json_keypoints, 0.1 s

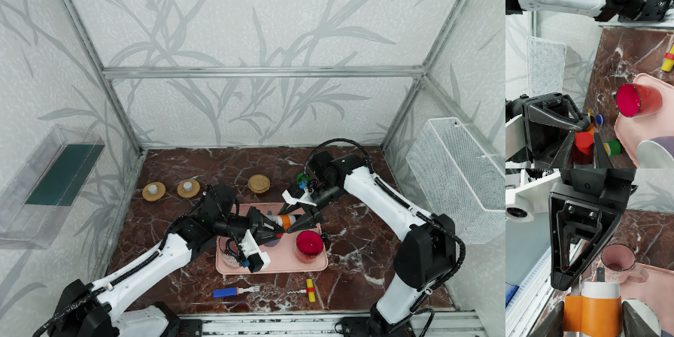R 231 -39 241, -36 80 -48, 93 36 -11, 50. L 193 -12 252, 0 -95 -32, -22 31 -92, 17. Camera -116 57 889, 64 -1 -77, -1 -100 0
{"right": {"points": [274.3, -135.1, 298.4, 198.1, -51.6, 244.8, 263.4, -26.6, 237.1]}, "left": {"points": [193.0, 102.1, 290.6, 189.0, -5.7, 234.8, 197.2, -17.4, 269.2]}}

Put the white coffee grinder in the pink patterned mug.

{"right": {"points": [273.8, -134.1, 300.2, 216.1, -42.6, 246.1, 243.2, -32.1, 242.9]}, "left": {"points": [196.5, 91.6, 278.1, 197.2, -18.9, 230.1, 202.2, -25.0, 248.5]}}
